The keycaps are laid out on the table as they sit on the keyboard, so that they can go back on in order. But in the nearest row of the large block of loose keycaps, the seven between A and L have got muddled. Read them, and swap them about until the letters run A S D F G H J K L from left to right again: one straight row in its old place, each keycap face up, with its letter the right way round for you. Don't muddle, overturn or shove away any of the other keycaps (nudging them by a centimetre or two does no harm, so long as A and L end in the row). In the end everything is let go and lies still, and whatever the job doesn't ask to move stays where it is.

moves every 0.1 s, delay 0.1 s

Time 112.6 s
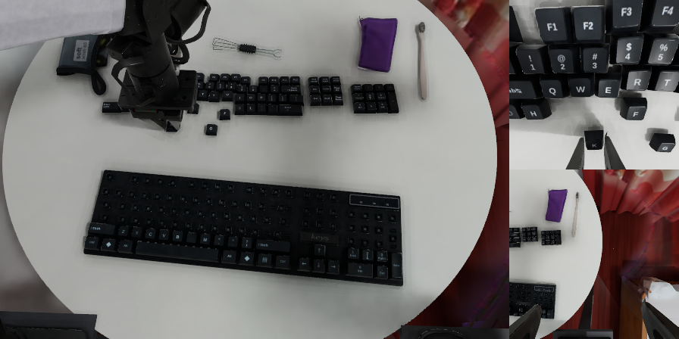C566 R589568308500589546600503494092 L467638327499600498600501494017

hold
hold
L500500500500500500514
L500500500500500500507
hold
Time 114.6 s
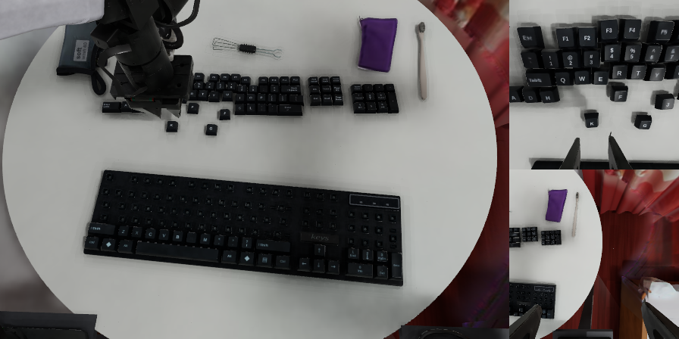C566 R589568308500589546600503494092 L467630329502600505600498494024

L508475508506506497500
L511476509506510498500
L512477508506513498500
L513479508505516499500
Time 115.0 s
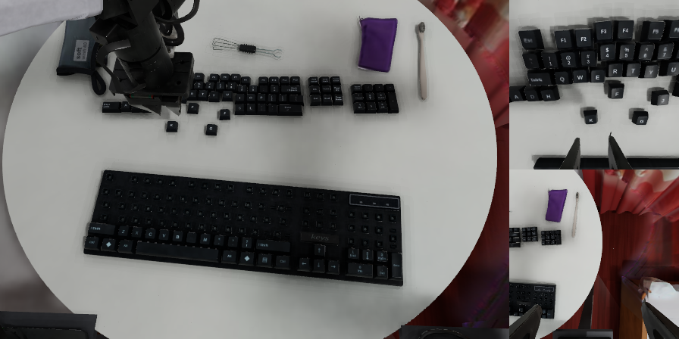C566 R589568308500589546600503494092 L468628329503600505599498490024

L513482507504518500500
L514484508504519500500
L514488507503521500500
L514491506503522501500
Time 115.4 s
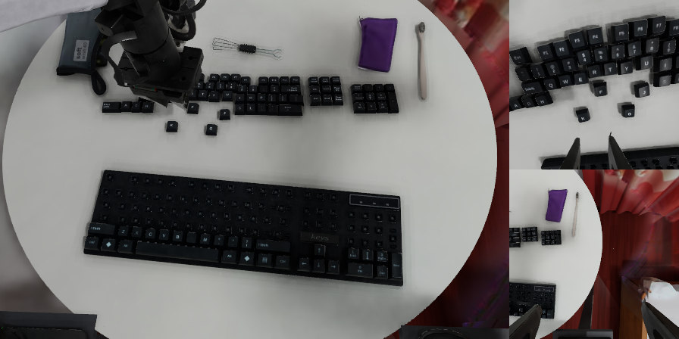C566 R589568308500589546600503494092 L471625330504600507597498475024

L514491506503523501500
L516490506502524501500
L516490507502525502500
L517491508503525501500
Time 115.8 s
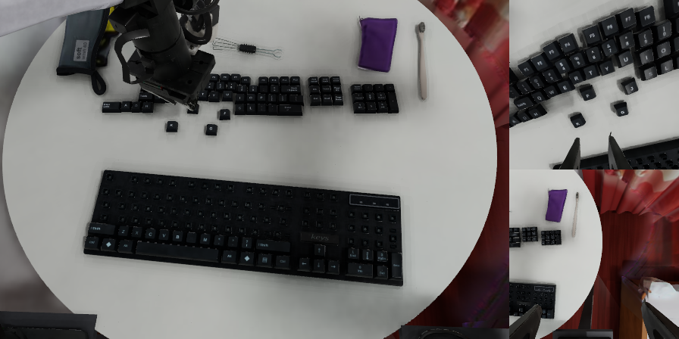C566 R589568308500589546600503494092 L475626330503600506590500455024

L517491507503526501500
L516491506503526501500
L516490507502527501500
L516491507502527501500
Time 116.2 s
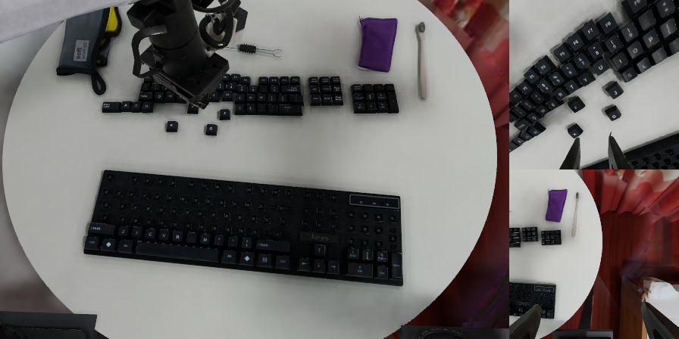C566 R589568308500589546600503494092 L479626331503600505577501436024

L517491507503528501500
L518492506502528501500
L518492505502527501500
L517492506502527501500
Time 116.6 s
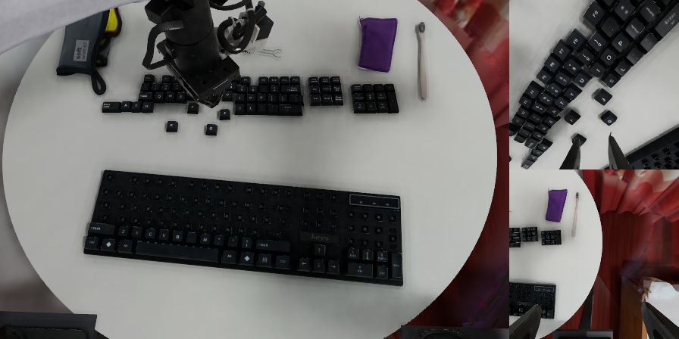C566 R589568308500589546600503494092 L483626332503600504558502419024

L516492506502526501500
L516492506502526501500
L516492506502525500500
L515492505502524500500
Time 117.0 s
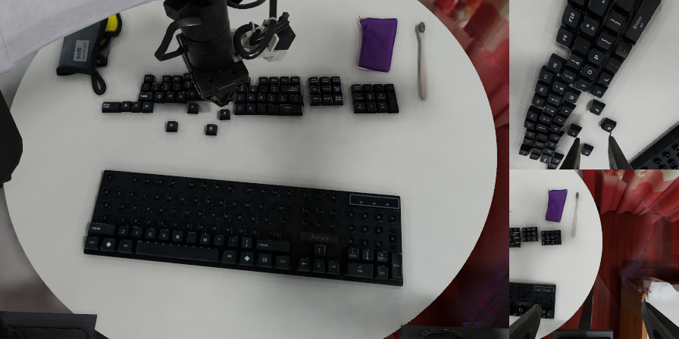C566 R589568308500589546600503494092 L487626333502600503538502407024

L514493505502523500500
L514493505502522500500
L513493504502521500500
L512493504502519500500
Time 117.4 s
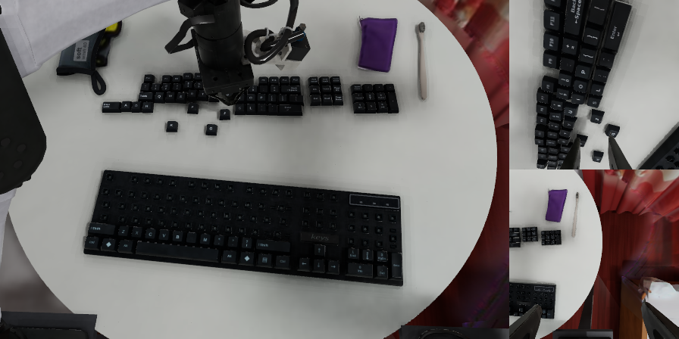C566 R589568308500589546600503494092 L491627334502600503518503402024

L512493504501518500500
L511493504501516500500
L511494504501515500500
L508499502500511501500
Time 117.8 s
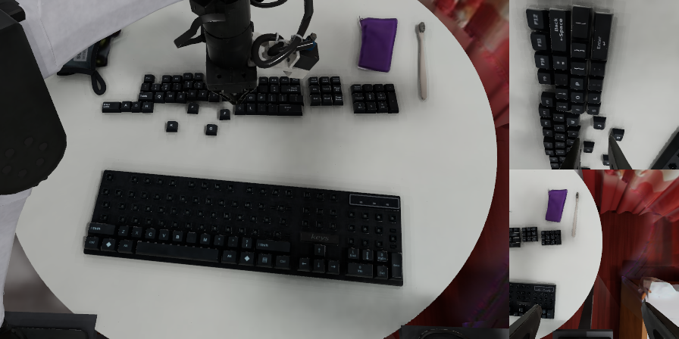C566 R589568308500589546600503494092 L493627335501600502503502400024

L506504501500508501500
L504503501500505500500
L502503500500504501500
L501505500499503501500
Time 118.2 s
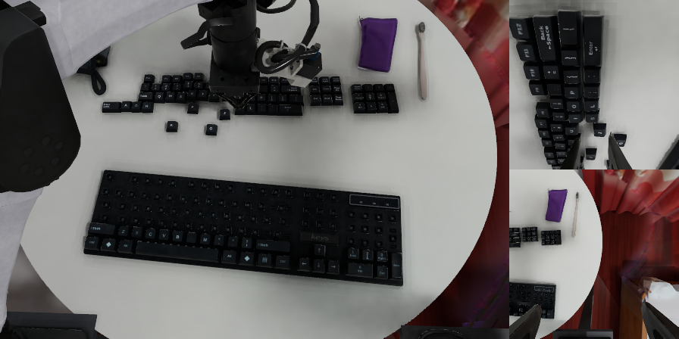C566 R589568308500589546600503494092 L494630334499600501497500400024

L501505500
L501506500
L502505500
L502504500
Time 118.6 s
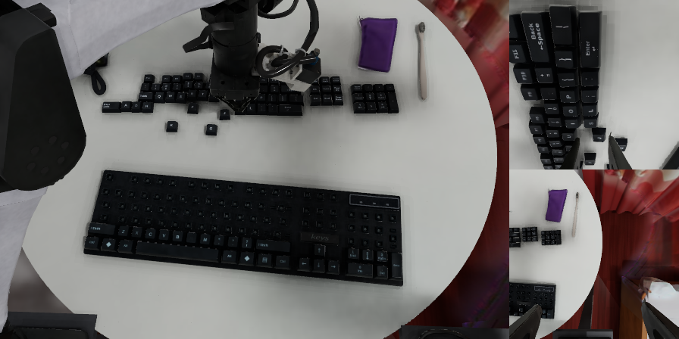C566 R589568308500589546600503494092 L494632334499600499496499400024

L500505498
L500505498499502501500
L500504498
L501503499
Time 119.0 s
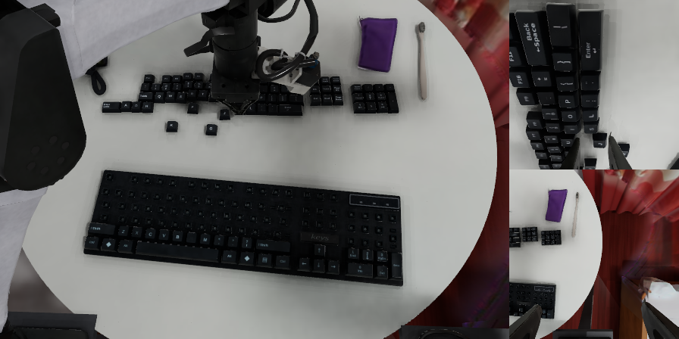C566 R589568308500589546600503494092 L494634334498600499496499400024

L501503499
L501502499
L501502499
L501502499
L501502499
L501502499
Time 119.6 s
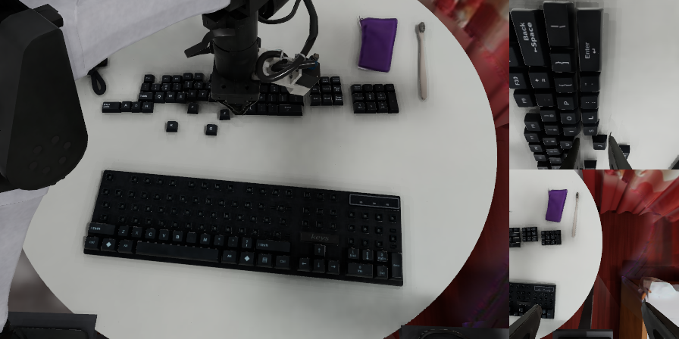C566 R589568308500589546600503494092 L494634334498600499496499400024

hold
hold
hold
hold
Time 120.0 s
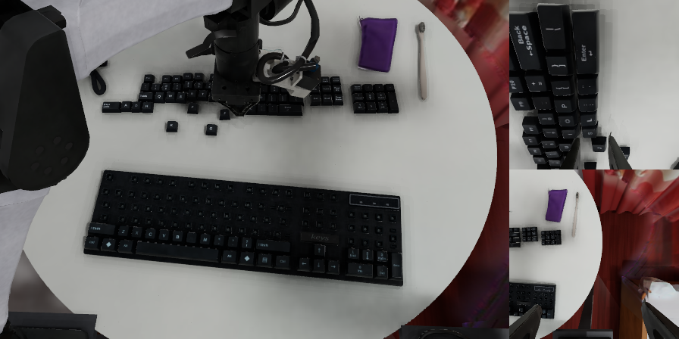C566 R589568308500589546600503494092 L494635334498600499494499400024

hold
L500503501
L500505501
L500505500
L499504500
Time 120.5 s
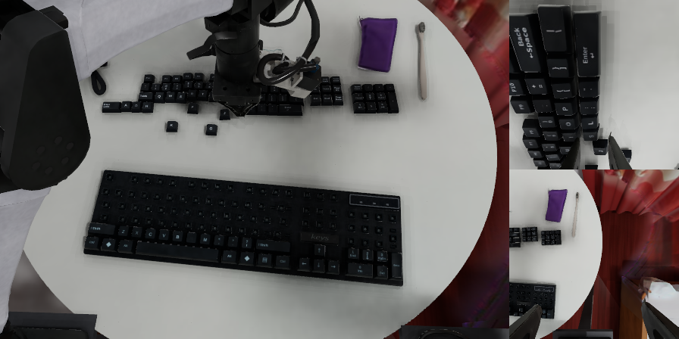C566 R589568308500589546600503494092 L494635334498600499494499400024

hold
hold
L500501500
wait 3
L500502500
L500503500
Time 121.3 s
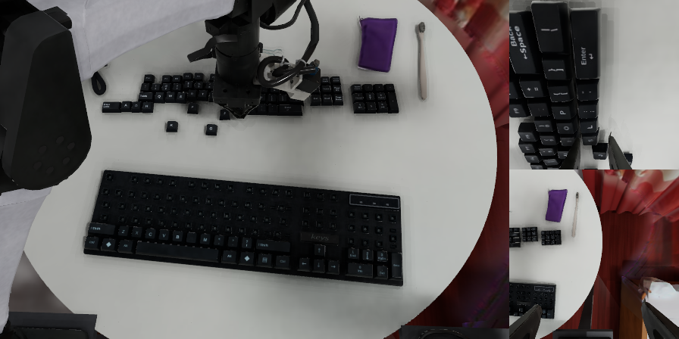C566 R589568308500589546600503494092 L494636334498600499494499400024

L499504500
L499505500
L499503500
hold
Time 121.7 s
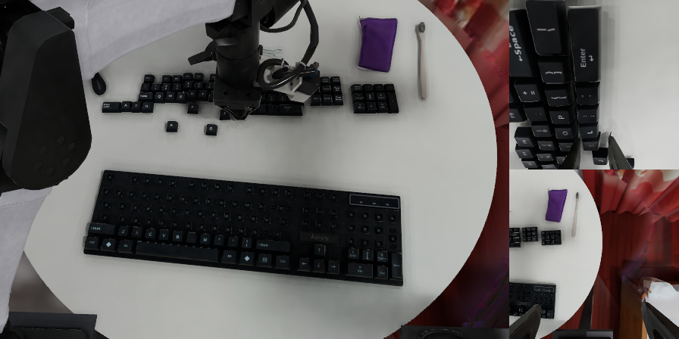C566 R589568308500589546600503494092 L494638334498600499494499400024

hold
hold
L500500501500500500495
L500500501500500500495
L500500501500500500494
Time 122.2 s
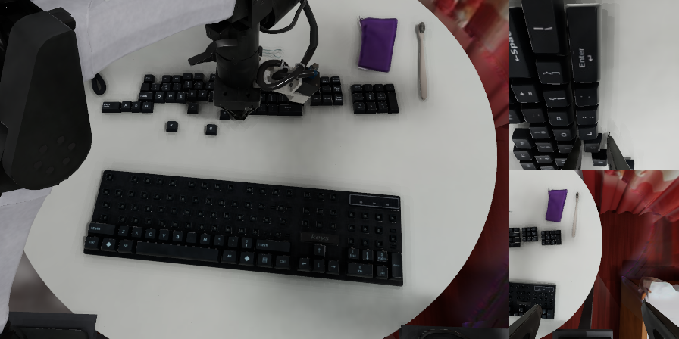C566 R589568308500589546600503494092 L494638334498600499494499400021

L500499501500500500494
L500499501500500500494
L500499501500500500494
L500499501500500500495
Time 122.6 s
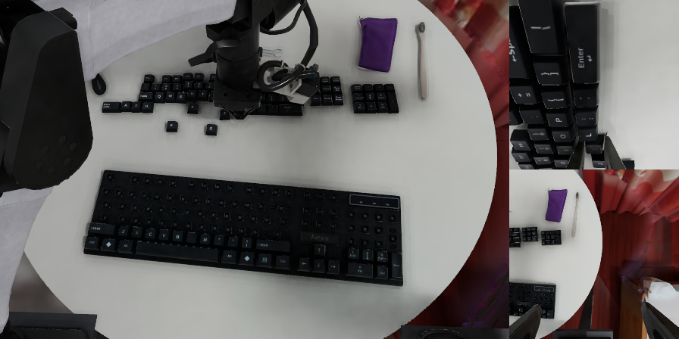C566 R589568308500589546600503494092 L494638334498600498494498400017

L500498501500500500495
L501495501501500499507
L502493502
L502487503503500498500
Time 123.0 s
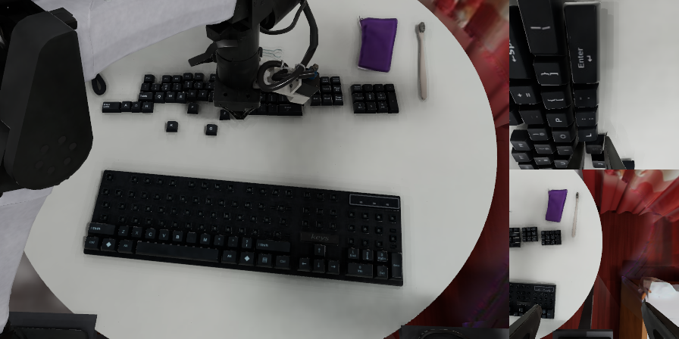C566 R589568308500589546600503494092 L494638334498600498494498400017

L503482504504500497500
L504472505505500496500
L505463506507500494500
L506451508510500492500
L507439508512500490500
L506431507513500489500
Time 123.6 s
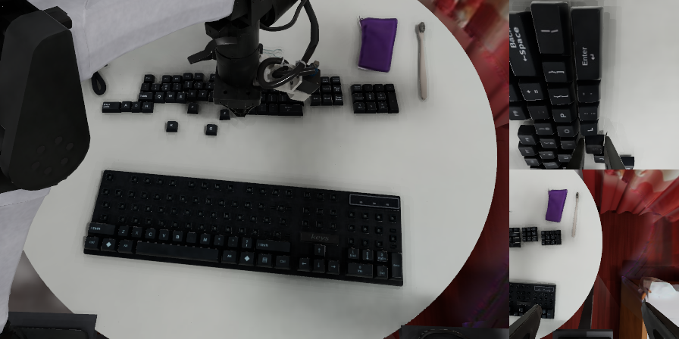C566 R589568308500589546600503494092 L495636334499600501494501400017

L505431506513500489500
L498441504511500491500
L491450503510500493500
L483459501508500495500
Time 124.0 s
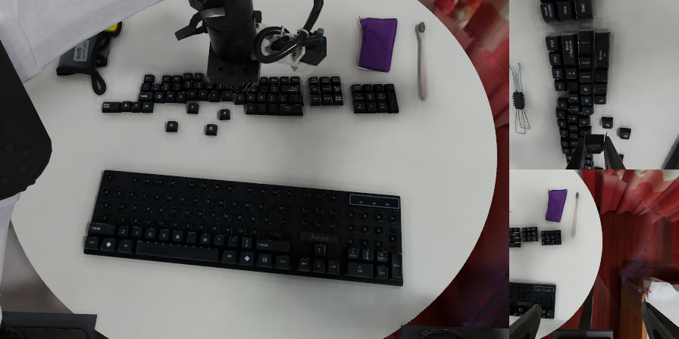C566 R589568308500589546600503494092 L496622336507599510494510401017

L475466501506500496500
L469478504505499498500
L466487504503499499500
L466494502501500501500
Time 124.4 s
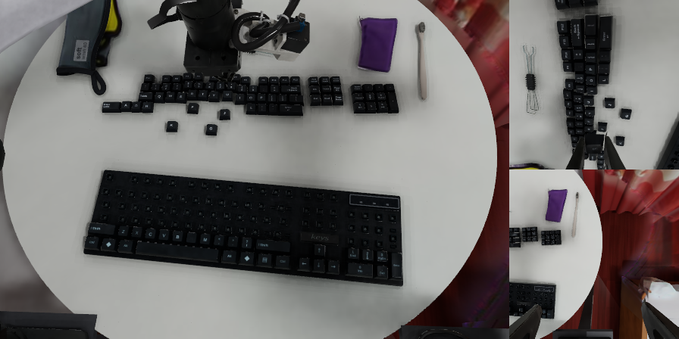C566 R589568308500589546600503494092 L489617337508599512494513401017

L465498501501500501500
L466498502501501501500
L466498501500501501500
L469496502500501501500
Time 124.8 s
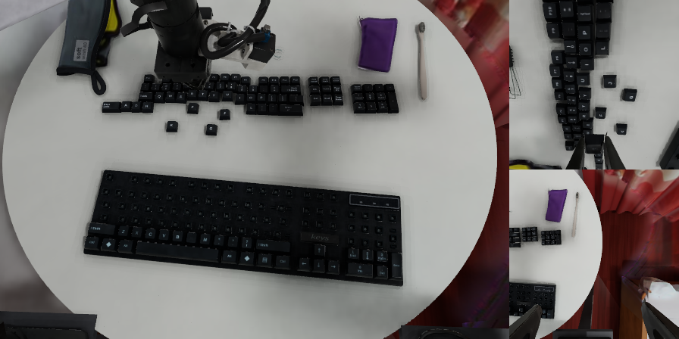C566 R589568308500589546600503494092 L478623337504600508494508400017

L471496501501501500500
L475493501501501500500
L478491500
L485493500501500500500
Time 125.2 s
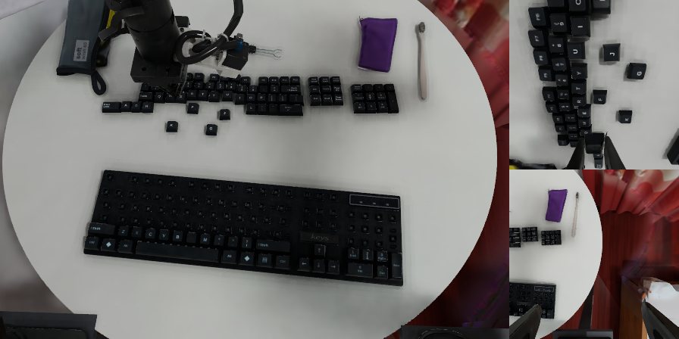C566 R589568308500589546600503494092 L469627338501600504494504400017

L491498498500500500500
L495500498499500500500
L496504497
L496504497
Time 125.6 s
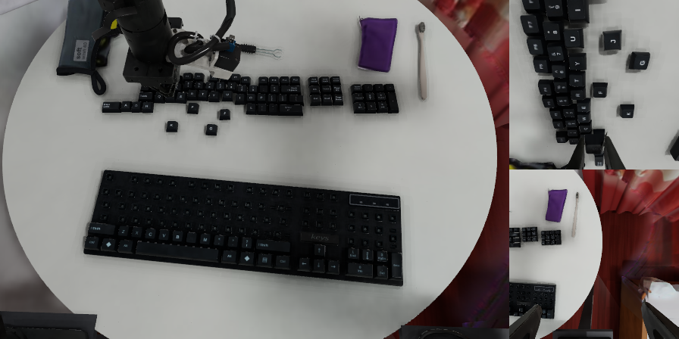C566 R589568308500589546600503494092 L467627338500600503493503400017

L495508496498499501500
L496509497497499501500
L496510497497499501500
L496509498
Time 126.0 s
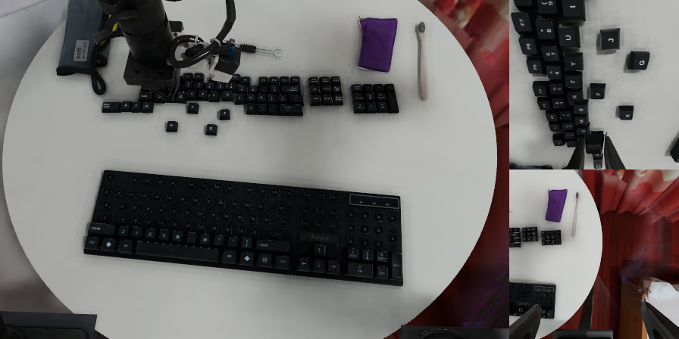C566 R589568308500589546600503494092 L467629337499600501493501400017

L496507498
L496506498499499500500
L496507497
L496506497
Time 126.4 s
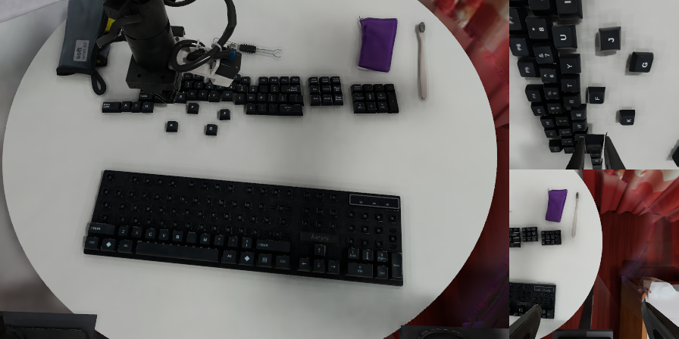C566 R589568308500589546600503494092 L467631337499600500493500400017

L496506497
L496505498
L496504498
L496503498
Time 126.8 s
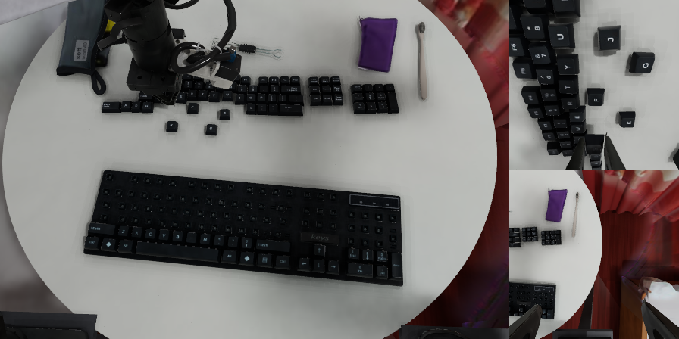C566 R589568308500589546600503494092 L467632337498600500493500400017

L496503498
L496503498
L497502499
hold
hold
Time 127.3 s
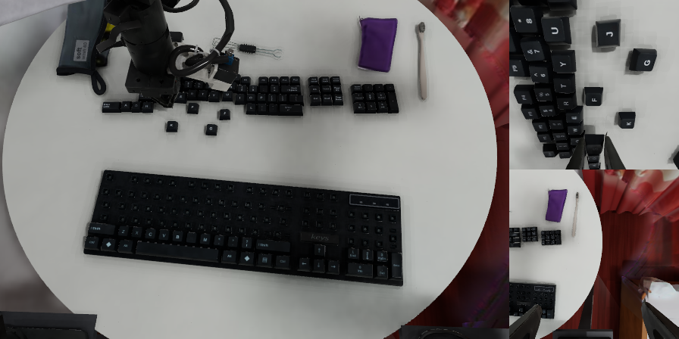C566 R589568308500589546600503494092 L466633337498600499494499400017

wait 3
L500502499
L500505499
L500504498
L501502499
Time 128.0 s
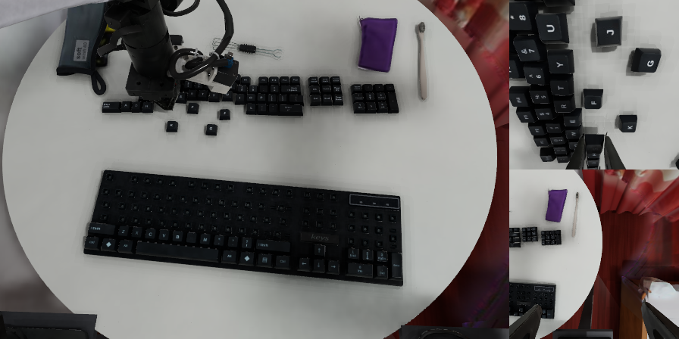C566 R589568308500589546600503494092 L465634336498600499494499400017

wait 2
L501499500
hold
L501500500
hold
L501502500
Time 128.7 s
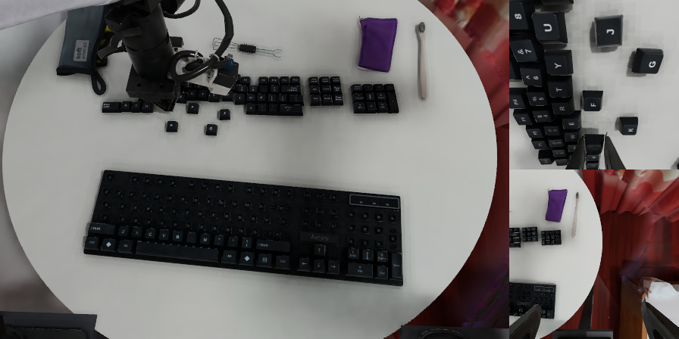C566 R589568308500589546600503494092 L465635336498600499494499400017

L501504500
L500506500
L500507499
L500508499
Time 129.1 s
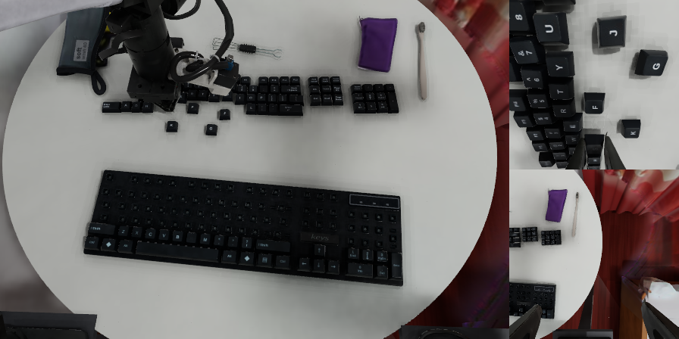C566 R589568308500589546600503494092 L466636337499600500494500400017

L500509499
L500507499
L500506498
L500506498
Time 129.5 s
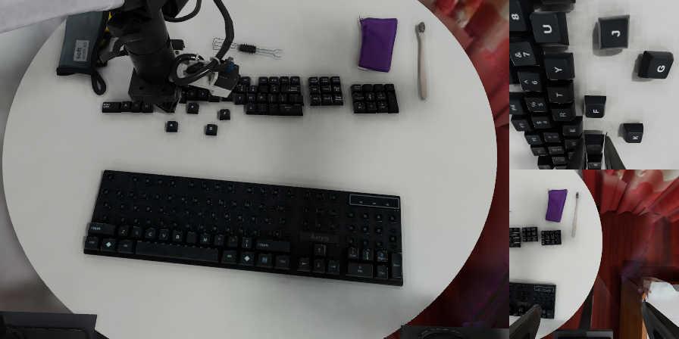C566 R589568308500589546600503494092 L466637337499600500494500400017

L500506499
L500505499
L500505499
L500504499
L500503499
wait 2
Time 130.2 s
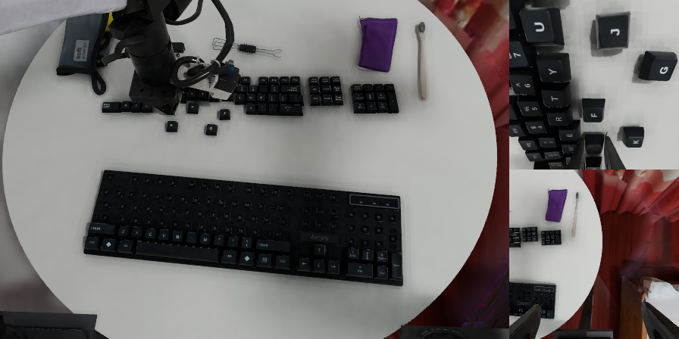C566 R589568308500589546600503494092 L466638336498600499494499400017

hold
L500501500499500500514
L500501500499500500507
hold
L500498501
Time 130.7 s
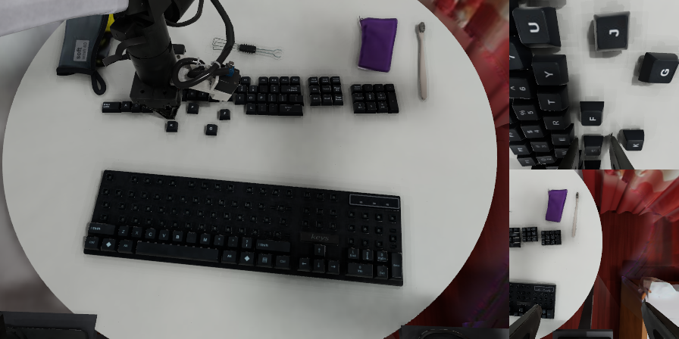C566 R589568308500589546600503494092 L466639336498600498494498400025

L500497501
L500497501
L500497501
L501493503502500500500
L502490505503500499500
L503484507504500498500
L504479508506500498500
L504471509508500497500
L504464509510500496500
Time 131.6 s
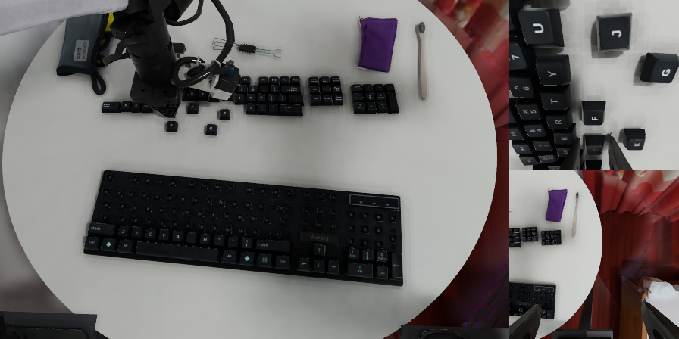C566 R589568308500589546600503494092 L466638336499600499494499400024

L505454510512500494500
L505446510514500494500
L505445509514500494500
L504446508514500494500
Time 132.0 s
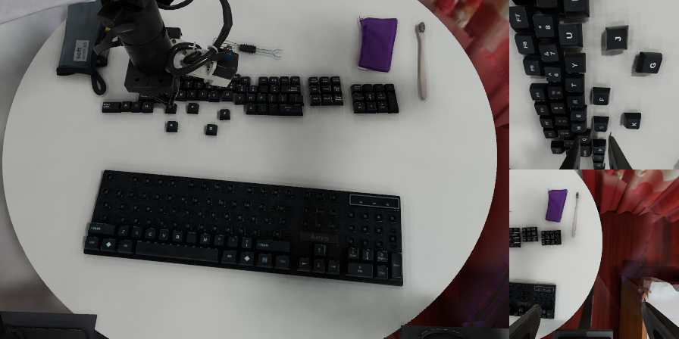C566 R589568308500589546600503494092 L467630338502600506494506400024

L505462495509500496500
L505477482504500498500
L504496470498500501500
L504508464494500503500
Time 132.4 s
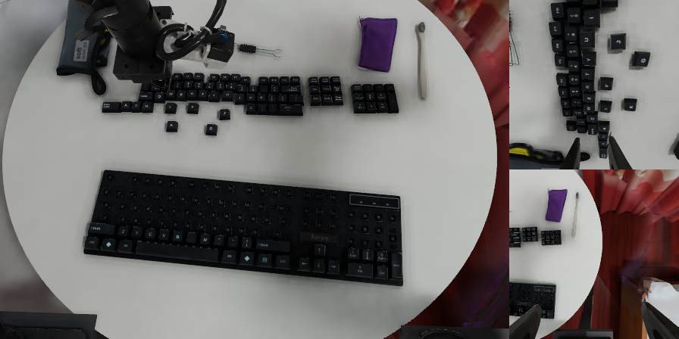C566 R589568308500589546600503494092 L467622337506599512494513401024

L505509470494500503500
L503506481496499502500
L501507489497498502500
L500510490497499502500
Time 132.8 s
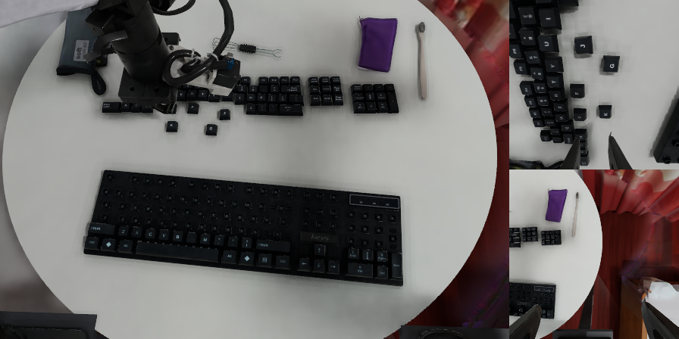C566 R589568308500589546600503494092 L468626330503600506493506400024

L499514490496499503500
L499514490496499503500
L500514491496499503500
L500513491496500503500
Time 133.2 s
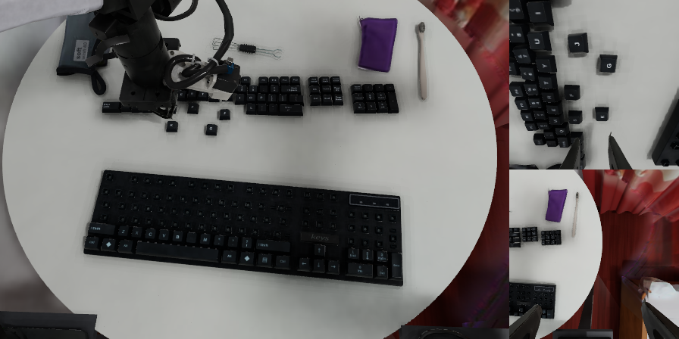C566 R589568308500589546600503494092 L467628330501600504494504400024

L500513491496500503500
L500512491496500502500
L500512492497500502500
L500511492497500502500
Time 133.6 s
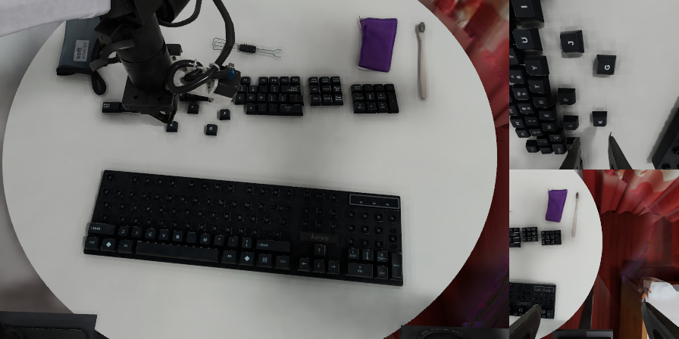C566 R589568308500589546600503494092 L467631329500600501494501400024

L500511492497500502500
L501509493
L501508493
L501507493
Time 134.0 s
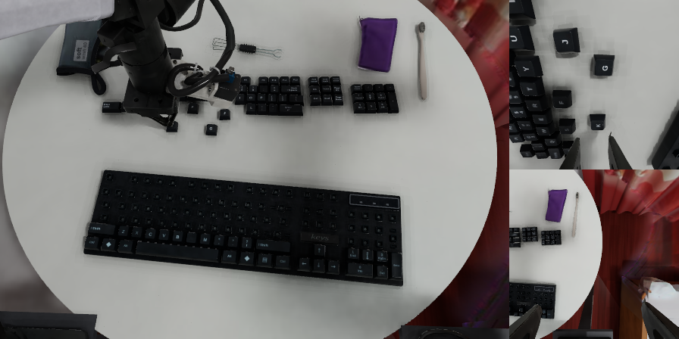C566 R589568308500589546600503494092 L467632329499600500494500400024

L501507493
L501507494
L502506495
L502505496
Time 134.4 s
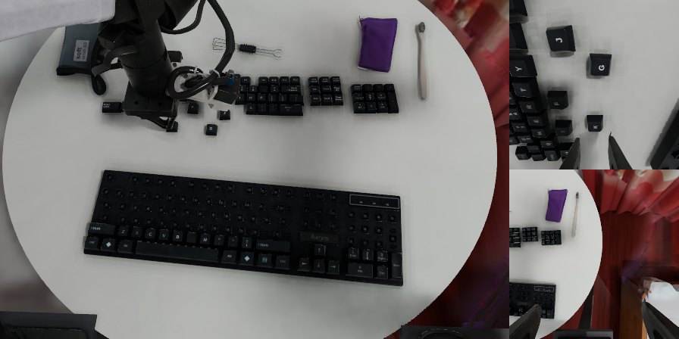C566 R589568308500589546600503494092 L466633328499600499494499400024

L502503497
L500502499
L500500500
hold
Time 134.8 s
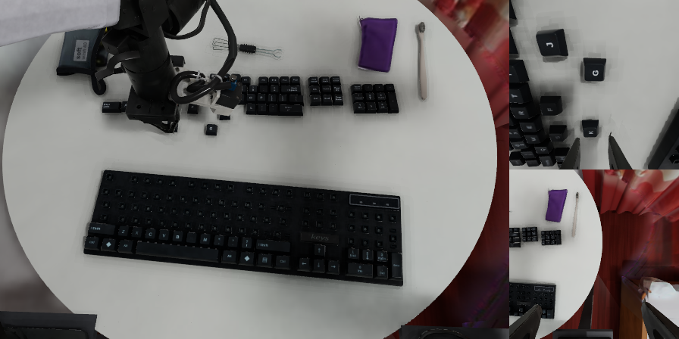C566 R589568308500589546600503494092 L467634327498600498494498400024

hold
L500503501
L500505501
L499505500
L499504499
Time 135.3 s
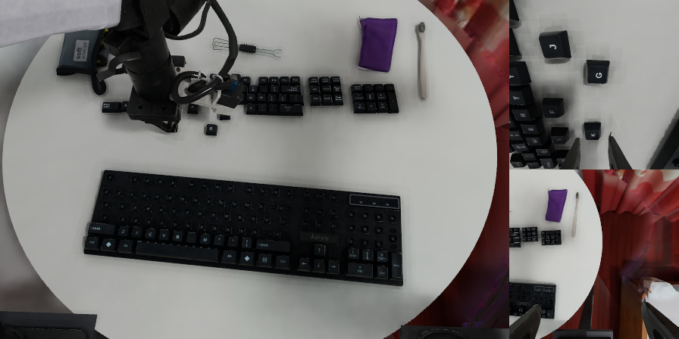C566 R589568308500589546600503494092 L467635327499600499494499400024

L499502499
hold
L499501499
L499501500
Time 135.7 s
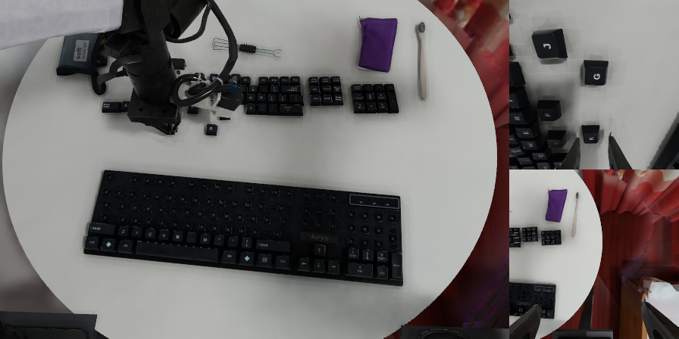C566 R589568308500589546600503494092 L467636327498600498494498400024

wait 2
L500502500
L500504500
L499505500
L499505500
